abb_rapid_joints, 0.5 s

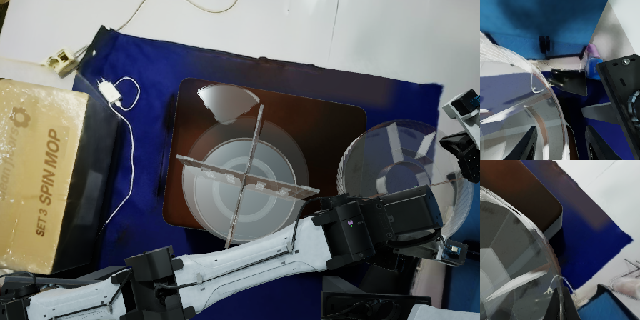R joints -31 102 67 -46 -26 -69, 335 -426 178, 35 30 -89, 64 -77 -1, 4. L joints -71 154 145 -45 24 26, 144 -323 193, -20 -65 -73, -96 28 2, 50. Camera 174 -38 835, 16 1 -99, 5 -100 0
T_ROB_R: MoveAbsJ [-31.0,102.1,67.1,-46.1,-25.7,-68.9], vmax, fine, tool0;
T_ROB_R: g_MoveTo 4.3;
T_ROB_L: MoveAbsJ [-71.3,153.6,145.1,-44.5,23.6,26.1], vmax, fine, tool0;
T_ROB_L: g_MoveTo 49.9;

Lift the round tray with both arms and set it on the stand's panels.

T_ROB_R: MoveAbsJ [-30.9,102.2,67.2,-46.0,-25.8,-68.9], vmax, fine, tool0;
T_ROB_R: g_MoveTo 0.0;
T_ROB_L: MoveAbsJ [-71.8,153.6,140.0,-38.3,23.5,25.8], vmax, fine, tool0;
T_ROB_L: g_MoveTo 0.0;
